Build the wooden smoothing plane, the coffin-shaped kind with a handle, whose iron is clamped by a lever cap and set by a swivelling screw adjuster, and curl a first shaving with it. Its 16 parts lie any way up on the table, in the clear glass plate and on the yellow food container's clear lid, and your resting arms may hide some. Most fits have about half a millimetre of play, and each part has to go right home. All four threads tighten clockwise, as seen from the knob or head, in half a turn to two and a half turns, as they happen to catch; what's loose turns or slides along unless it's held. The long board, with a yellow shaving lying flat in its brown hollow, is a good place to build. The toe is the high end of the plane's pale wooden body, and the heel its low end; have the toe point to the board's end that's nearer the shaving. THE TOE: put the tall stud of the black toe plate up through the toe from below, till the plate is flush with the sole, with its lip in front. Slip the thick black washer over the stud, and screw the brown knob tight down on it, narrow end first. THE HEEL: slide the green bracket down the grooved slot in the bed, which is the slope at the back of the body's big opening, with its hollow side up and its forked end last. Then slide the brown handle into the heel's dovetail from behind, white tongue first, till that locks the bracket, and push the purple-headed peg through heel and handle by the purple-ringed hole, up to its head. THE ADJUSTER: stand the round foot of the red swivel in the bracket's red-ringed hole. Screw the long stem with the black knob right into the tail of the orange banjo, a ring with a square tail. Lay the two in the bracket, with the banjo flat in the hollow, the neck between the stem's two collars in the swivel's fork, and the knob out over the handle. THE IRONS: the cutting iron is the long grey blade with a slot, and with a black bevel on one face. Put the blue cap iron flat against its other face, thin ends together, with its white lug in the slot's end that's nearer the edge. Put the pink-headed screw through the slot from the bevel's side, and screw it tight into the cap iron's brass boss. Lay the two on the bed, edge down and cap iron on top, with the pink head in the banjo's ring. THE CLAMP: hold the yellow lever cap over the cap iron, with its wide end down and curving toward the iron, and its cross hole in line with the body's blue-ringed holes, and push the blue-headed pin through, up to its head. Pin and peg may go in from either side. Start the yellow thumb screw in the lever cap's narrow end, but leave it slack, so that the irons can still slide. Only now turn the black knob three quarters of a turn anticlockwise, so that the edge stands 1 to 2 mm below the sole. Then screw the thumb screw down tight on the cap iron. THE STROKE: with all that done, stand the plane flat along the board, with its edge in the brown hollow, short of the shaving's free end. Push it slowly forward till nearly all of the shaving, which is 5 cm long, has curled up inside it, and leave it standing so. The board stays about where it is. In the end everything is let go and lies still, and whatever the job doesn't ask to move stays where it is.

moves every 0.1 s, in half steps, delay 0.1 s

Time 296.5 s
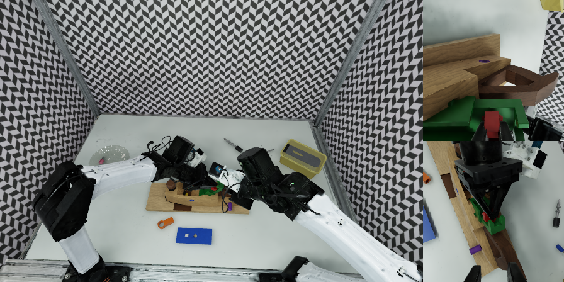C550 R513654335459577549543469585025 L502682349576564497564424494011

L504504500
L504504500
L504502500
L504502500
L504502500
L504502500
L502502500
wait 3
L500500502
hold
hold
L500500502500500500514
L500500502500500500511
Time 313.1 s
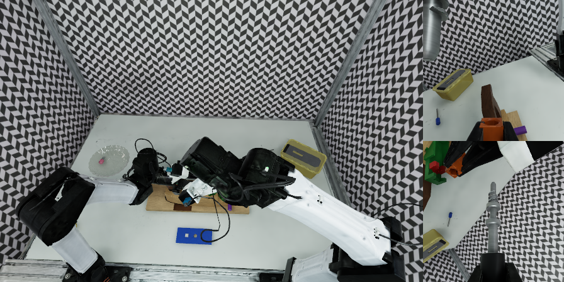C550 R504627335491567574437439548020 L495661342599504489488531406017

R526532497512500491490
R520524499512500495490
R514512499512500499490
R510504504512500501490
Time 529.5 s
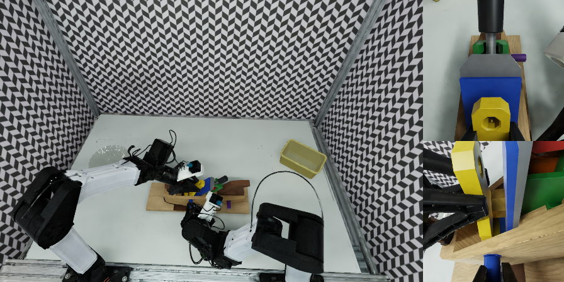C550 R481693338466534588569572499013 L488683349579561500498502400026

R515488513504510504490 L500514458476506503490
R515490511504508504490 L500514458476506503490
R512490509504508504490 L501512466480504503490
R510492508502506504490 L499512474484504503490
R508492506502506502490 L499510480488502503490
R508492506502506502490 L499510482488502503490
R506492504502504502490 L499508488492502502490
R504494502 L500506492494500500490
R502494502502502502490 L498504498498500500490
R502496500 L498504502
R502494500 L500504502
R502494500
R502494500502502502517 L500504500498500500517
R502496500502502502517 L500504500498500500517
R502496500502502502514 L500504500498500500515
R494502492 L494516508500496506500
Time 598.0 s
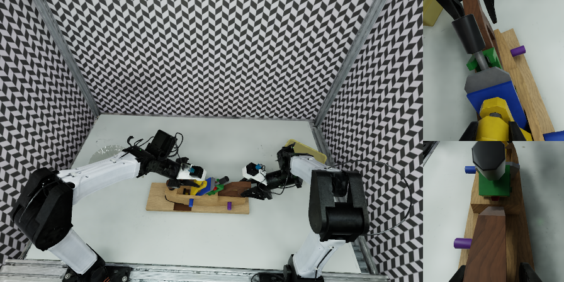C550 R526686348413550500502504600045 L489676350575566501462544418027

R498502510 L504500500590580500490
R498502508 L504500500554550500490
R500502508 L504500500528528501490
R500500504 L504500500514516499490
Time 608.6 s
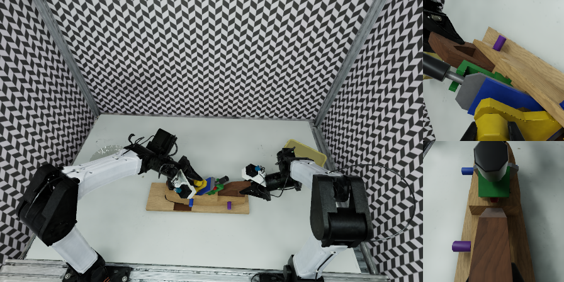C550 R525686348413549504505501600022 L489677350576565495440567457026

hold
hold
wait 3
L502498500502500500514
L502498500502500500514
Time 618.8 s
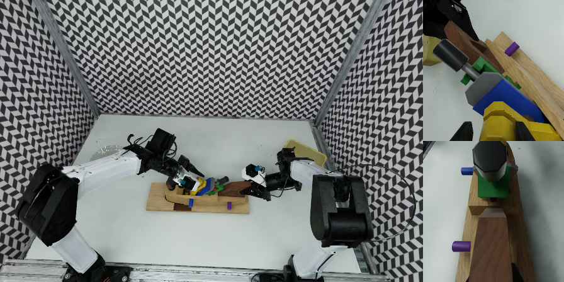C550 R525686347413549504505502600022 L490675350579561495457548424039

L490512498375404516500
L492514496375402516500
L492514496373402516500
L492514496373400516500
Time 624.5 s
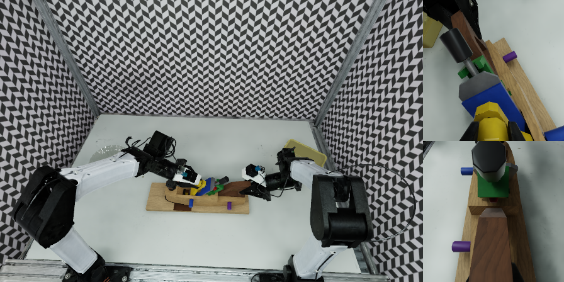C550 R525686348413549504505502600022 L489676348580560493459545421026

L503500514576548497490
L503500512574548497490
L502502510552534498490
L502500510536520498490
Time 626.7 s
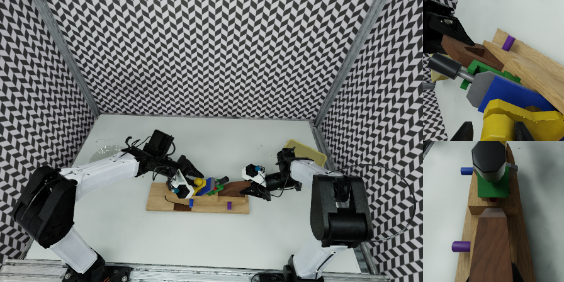C550 R525686348413549504505502600022 L489675350581559497445574460038

L493508486490500504500
L493508488454474506500
L493508488418448508500
L496506490390426507500
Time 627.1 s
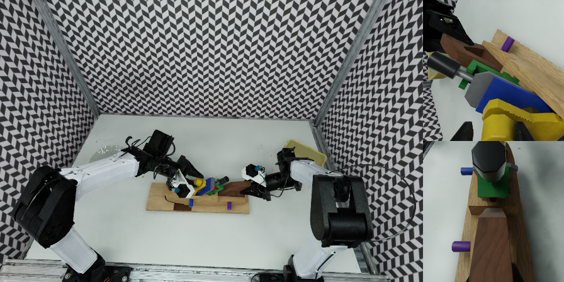C550 R525686348413549504505502600022 L489675350580560496448567447038

L496506490374414508500
L498504490366408508500
L498504490364406508500
L498504490362404508500
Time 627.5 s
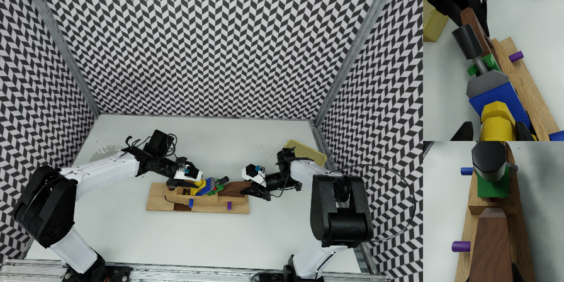C550 R525686348413549504505502600022 L489676350580560496479521405038

L498506490362404508500
L496506492360404508500
L496504492360402508500
L498504492362404508500
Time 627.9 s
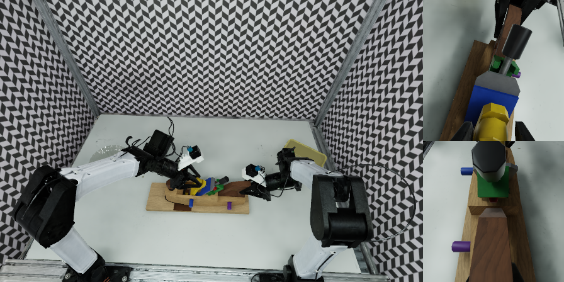C550 R525686348413549504505502600022 L489676351580560495525460412038

L500504490362404508500
L500504496400430504500
L500504500436454501500
L500504500466476499462
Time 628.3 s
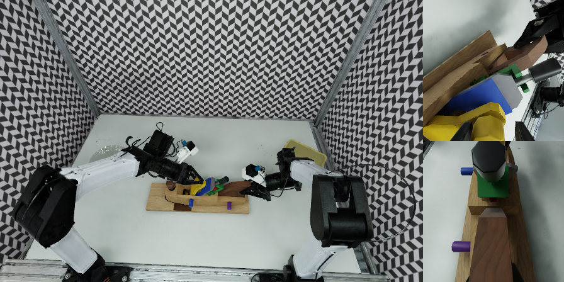C550 R525686348413549504505502600022 L488677350580559495552426458038

L502504498482488499462
L502504496490494498475
L502502498496498498475
L502502498498500498475
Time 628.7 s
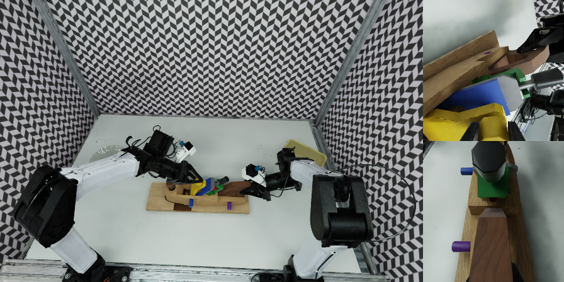C550 R525686348413549504505502600022 L488677351580560495555423467026

L502504498
L502504498
L502504498
L502504498
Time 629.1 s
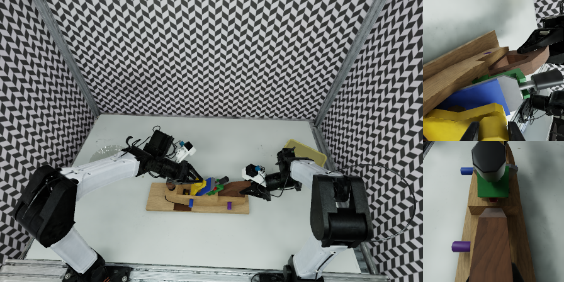C550 R525686348413549504505502600022 L488677351580559495555423467026

hold
hold
hold
hold
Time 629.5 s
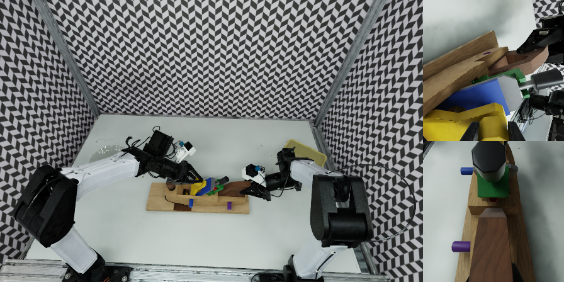C550 R525686348413549504505502600022 L488677351581559495554423467026

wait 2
L500502498518512499490
L500502498534524499490
L500502498548534498490
L500502498558540497490
L500502500562542497490
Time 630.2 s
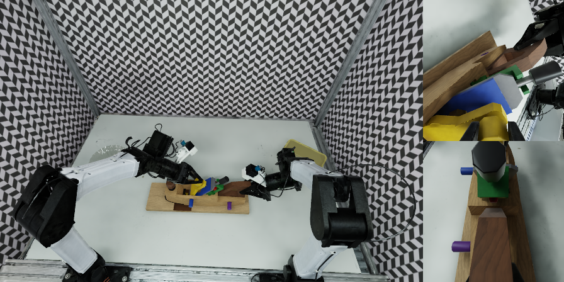C550 R525686348413549504505502600022 L489677351581558494547429448026

L500504500564544499490
L500504500566544499490
L500504500566544499490
L500504502566544499490
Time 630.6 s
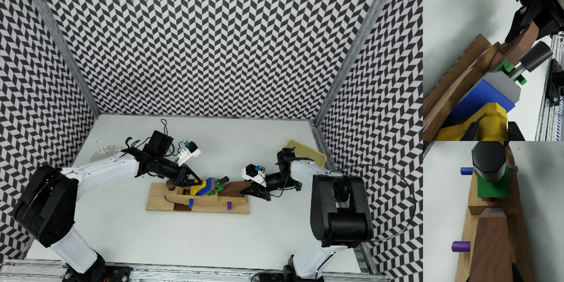C550 R525686348413549504505502600022 L489676350582557494531447422026

L498504502566544501490
L498504502566542501490
L498504504568542501490
L498504504568542501490
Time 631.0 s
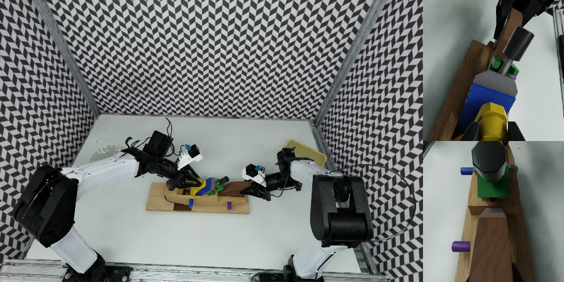C550 R525686348413549504505502600022 L489676350582557493512472405026

L498506504568542501490
L498506506568542501490
L498506506570542501490
L498504506570542501490
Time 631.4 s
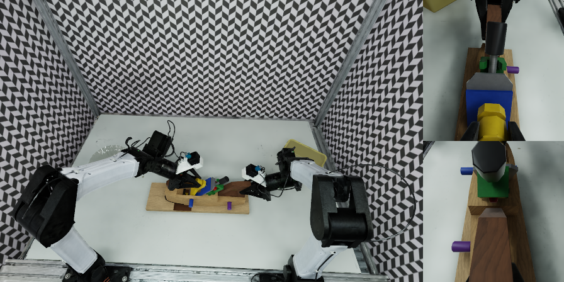C550 R525686348413549504505502600022 L489676349582557493491500400026

L500504508570542501490
L500504508570542501490
L500504508570540501490
L500504510570540501490
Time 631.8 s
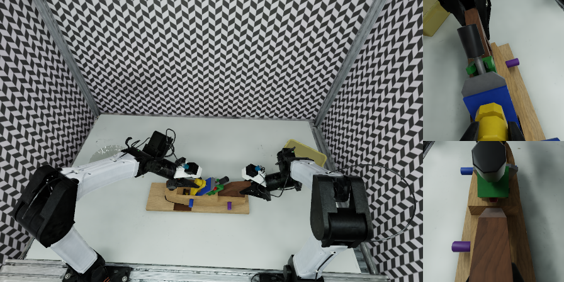C550 R525686348413549504505502600022 L489676349582557492471529409026

L500504510570540501490
L500504510572542501490
L501504512572542501490
L501502512572542499490
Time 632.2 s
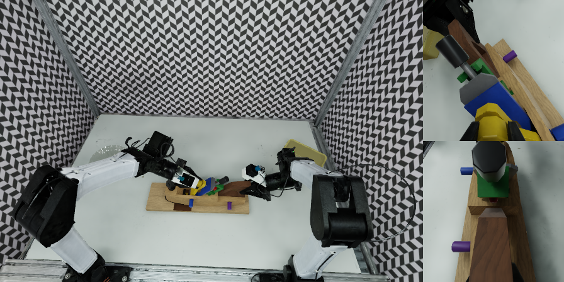C550 R525686348413549504505502600022 L489676348582557492455555429026

L501502512572540499490
L503502512554528500490
L503502512536516502490
L503500512524506503490
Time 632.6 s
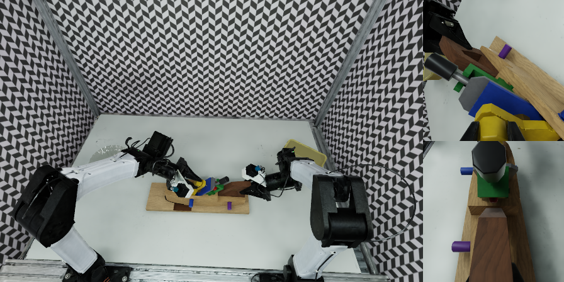C550 R525686348413549504505502600022 L489676348582557492446570453026

L503500514516502503490
L503500514514500503490
L503500512512498503490
L503500512510498504490
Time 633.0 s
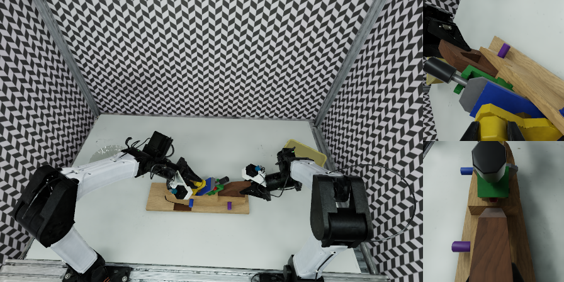C550 R525686348413549504505502600022 L489676348582557492446571456026

L503500512510498504490
L500500508506498502490
L498500504502498502490
L500500504
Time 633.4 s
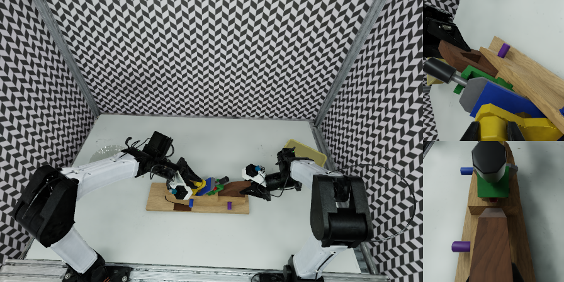C550 R525686348413549504505502600022 L489676348582557492445572457026

L500500504
L500500504502498502514
L500500504502498502514
L500500504502498502512
L496502498
L494502496
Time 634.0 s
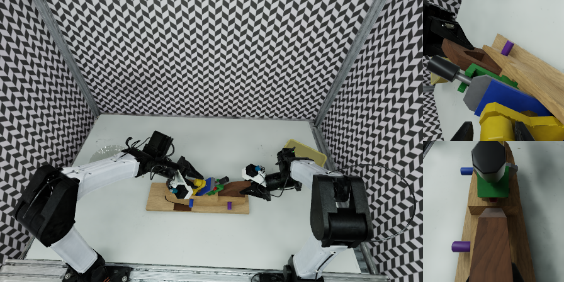C550 R525686348413549504505502600022 L489676349582557494446573458038

L494502494
L494500498498498504500
L494498502500496504500
L496496502464470504500
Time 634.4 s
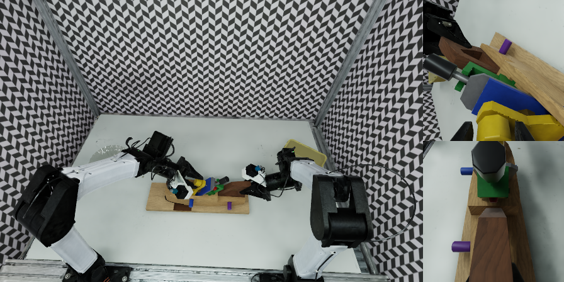C550 R525686348413549504505502600022 L489677349581558494445572458038

L498494502426446505500
L498494500396424505500
L498492500380414505500
L500492498374410506500
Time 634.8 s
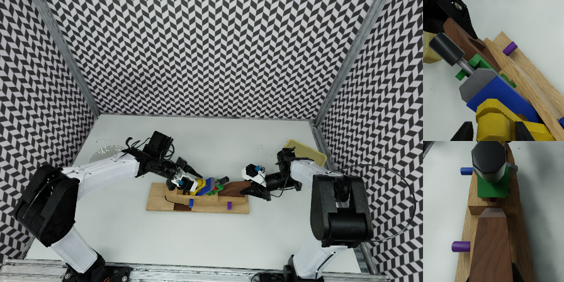C550 R525686348413549504505502600022 L489677350581559495461546420038

L500492498370408506500
L500492498368406506500
L498492500368406506500
L498492500404430504500
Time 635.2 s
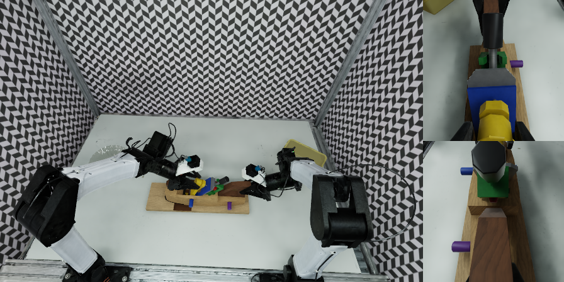C550 R525686348413549504505502600022 L488677350581559495503487401038

L498492500440456503500
L500490500470478499500
L500490500486488499500
L500490500494494498500
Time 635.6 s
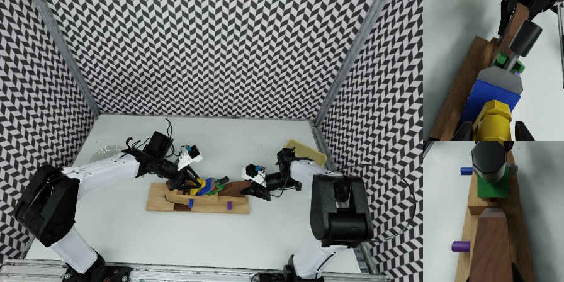C550 R525686348413549504505502600022 L488678350581559494521463409038

L500490500
L500490500
L500492500
L500492500
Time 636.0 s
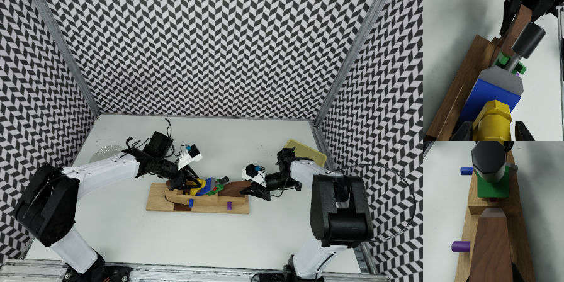C550 R525686348413549504505502600022 L488678350581559494522461411038

L500492500
L500494500
hold
hold
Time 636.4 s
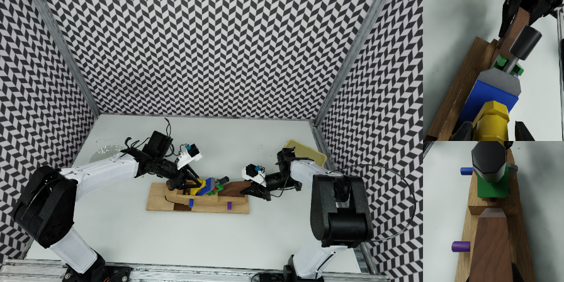C550 R525686348413549504505502600022 L488677350581559495522462410038

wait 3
L498498502502500500492
L498498502502500500492
L498498502502500500465
L498498502502500500469
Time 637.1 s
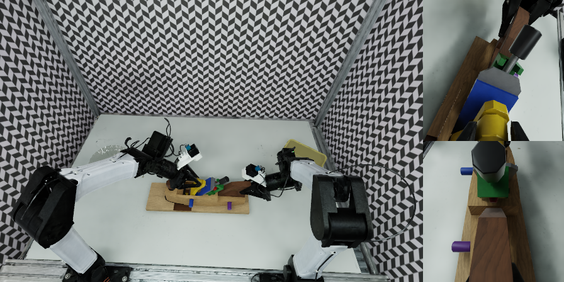C550 R525686348413549504505502600022 L488677350581559495522462410026

L498498502500500500475
L498498502500500500475
L498498500500500500475
hold
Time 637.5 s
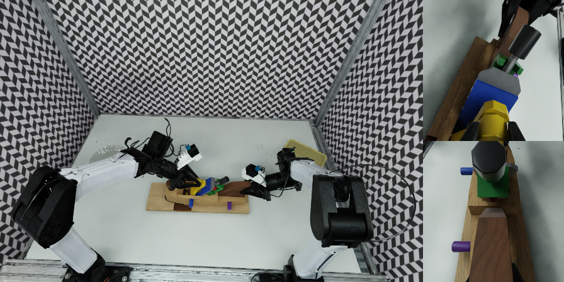C550 R525686348413549504505502600022 L488677350581559495522462410026

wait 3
L500498500516512499490
L500500500532524499490
L500500500546534498490
L500500500552538498490
L500500500556540498490
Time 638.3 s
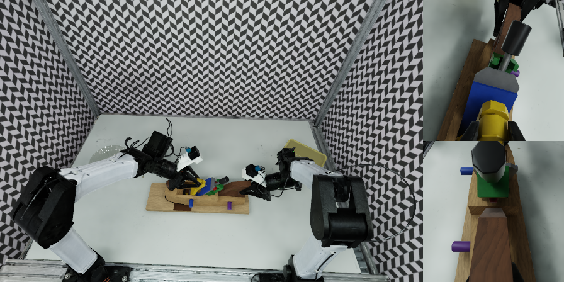C550 R525686348413549504505502600022 L488676350581559495509479403026

L500500500558542497490
L500500500560542497490
L500500500560542497490
L500500500562544497490
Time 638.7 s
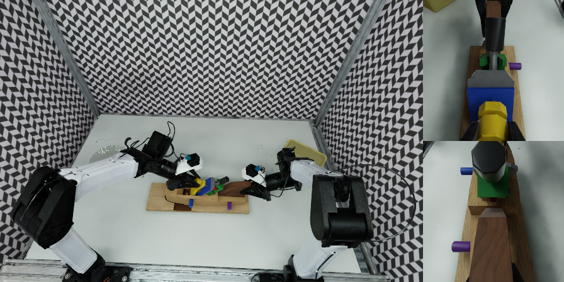C550 R525686348413549504505502600022 L488676350581559495490505401026

L500500502564544497490
L500500502564546497490
L500500502564546497490
L500500502566546497490
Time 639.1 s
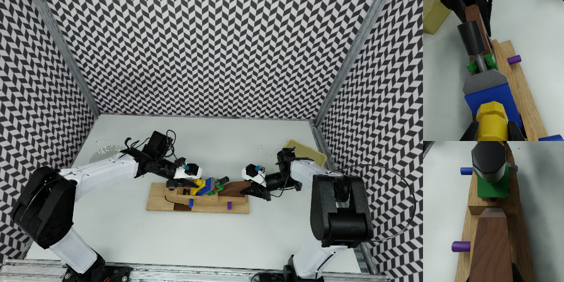C550 R525686348413549504505502600022 L489676349581559495471531409026

L498500504566546497490
L498500504566546497490
L500500500500500500490
L500500500500500500490
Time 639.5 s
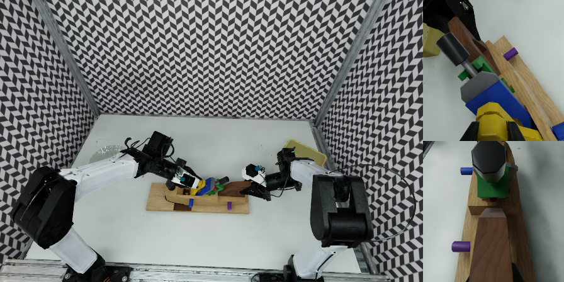C550 R525686348413549504505502600022 L489676349581559495458552426026

L500500500494496500490
hold
hold
L500500500508506500490
L500500500518514499490
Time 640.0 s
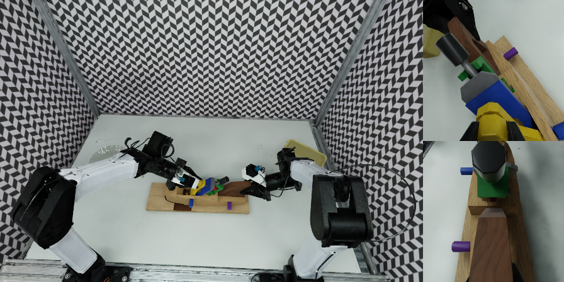C550 R525686348413549504505502600022 L489676349581559495458550424026

L500500500528520499490
L500500500534524499490
L500500500538526498490
L500500500540528498490
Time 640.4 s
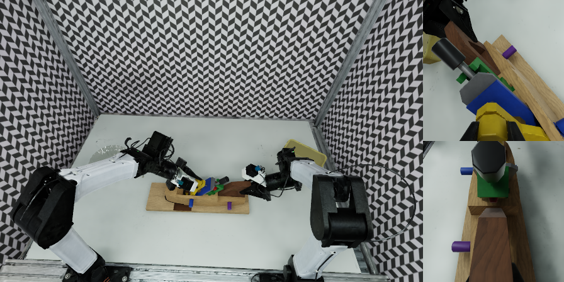C550 R525686348413549504505502600022 L489676349581559495453559434026

L500500500544530498490
L500500502544530498490
L500500502536524498490
L500500500500500500490
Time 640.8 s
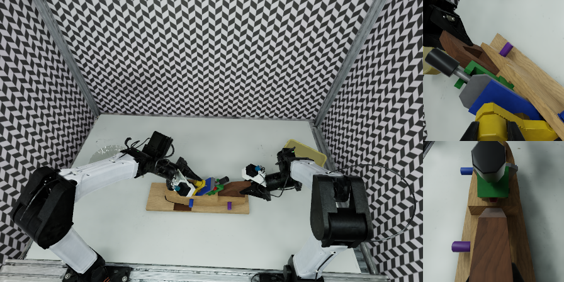C550 R525686348413549504505502600022 L489676348581559494447568449026

L500500500500500500490
hold
hold
L500500500500500500517
L500500500500500500517
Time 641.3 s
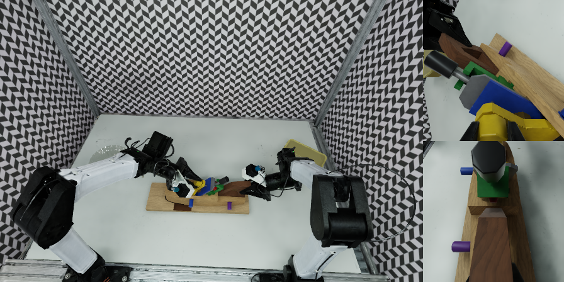C550 R525686348413549504505502600022 L489676348581559494447568449027

L500500500500500500515
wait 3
L492498500
L484492501
L460474504
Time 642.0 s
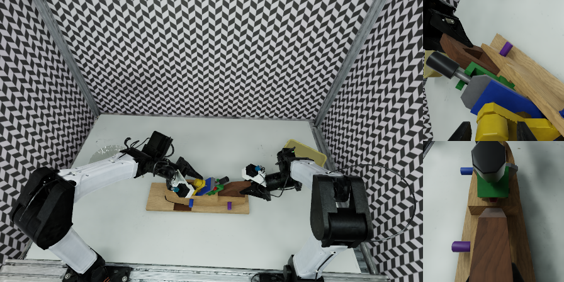C550 R525686348413549504505502600022 L488676349581559495447568450042

L438458503
L426448511486492501500
L429446517474488501500
L448462508472490501500
